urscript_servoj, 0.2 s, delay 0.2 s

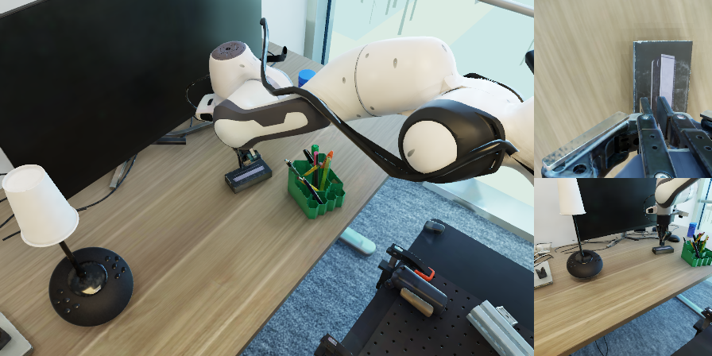R joints -14 68 16 -57 -24 122 -68, 773 -74 52, 0 -7 -100, -96 28 -2, 12. Camera 232 436 842, 44 -49 -75, -74 -67 0
servoj([-0.2387, 1.1826, 0.2877, -0.9932, -0.4107, 2.1364, -1.1841])
rq_move(219)

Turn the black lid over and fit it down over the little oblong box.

servoj([-0.1904, 0.9739, 0.2846, -1.1503, -0.4239, 2.0384, -1.0892])
rq_move(44)
